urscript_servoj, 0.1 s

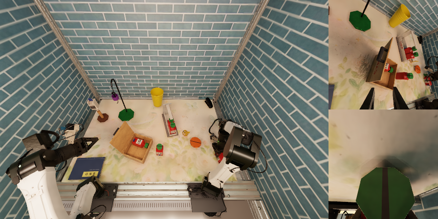R joints -25 106 63 -67 15 -35, 190 -442 29, -41 -9 -91, 21 -98 0, 46. L joints 36 45 61 -78 49 9, 186 284 270, 70 -42 -57, -1 -81 58, 26. Camera -58 -60 801, 64 -1 -77, -1 -100 1
servoj([-0.4399, 1.8420, 1.0955, -1.1677, 0.2585, -0.6146]) # right
rq_move(133) # right
servoj([0.6365, 0.7817, 1.0663, -1.3622, 0.8562, 0.1555]) # left
rq_move(185) # left

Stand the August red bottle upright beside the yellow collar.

servoj([-0.4332, 1.7848, 1.1720, -1.3042, 0.2380, -0.6274]) # right
rq_move(163) # right
